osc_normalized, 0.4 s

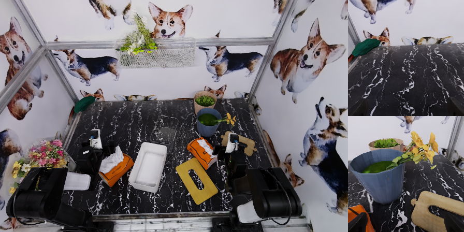R 346 -311 115, 98 -5 -20, -6 -100 -4, 93. L 380 297 129, 98 4 -19, 3 -100 -7, 93. Camera -128 -48 882, 65 -1 -76, -3 -100 -1

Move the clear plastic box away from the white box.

[0.000, 0.000, 0.000, 0.000, 0.000, 0.000, -1.00, 0.050, -0.136, -0.034, -0.017, 0.139, -0.022, -0.07]
